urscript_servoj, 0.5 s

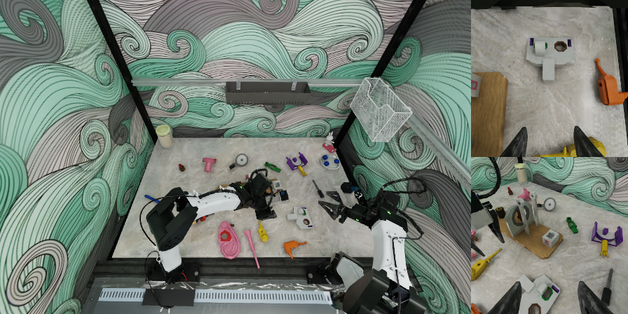R joints -35 53 37 -49 -66 -62, 231 -277 192, 66 66 -36, 70 -71 0, 57. L joints -53 102 67 -19 21 22, 219 -85 101, 5 -65 -76, -99 -13 5, 50. Camera -132 66 861, 65 1 -76, 1 -100 0
servoj([-0.6139, 0.9272, 0.6495, -0.8489, -1.1511, -1.0832]) # right
rq_move(103) # right
servoj([-0.9255, 1.7751, 1.1612, -0.3348, 0.3626, 0.3824]) # left
rq_move(123) # left

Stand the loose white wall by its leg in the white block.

servoj([-0.6152, 0.9237, 0.6495, -0.8537, -1.1594, -1.0869]) # right
rq_move(101) # right
servoj([-0.9828, 1.9202, 1.2358, -0.2274, 0.3071, 0.3620]) # left
rq_move(124) # left
